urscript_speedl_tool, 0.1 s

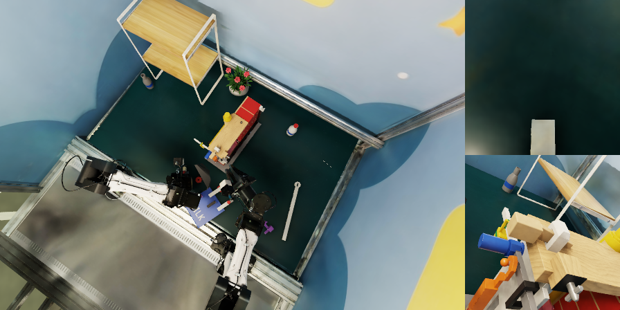R -4 808 114, -56 13 82, 66 -53 53, 19. L -218 974 120, 2 81 59, 100 0 -3, 30. Camera 1007, 1 98 21, 100 -1 0

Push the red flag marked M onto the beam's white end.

speedl(in_tool([0.000, 0.000, 0.000, 0.00, 0.00, 0.00]), a=5) # right
rq_move(203) # right
speedl(in_tool([0.000, 0.000, 0.000, 0.00, 0.00, 0.00]), a=5) # left
rq_move(185) # left
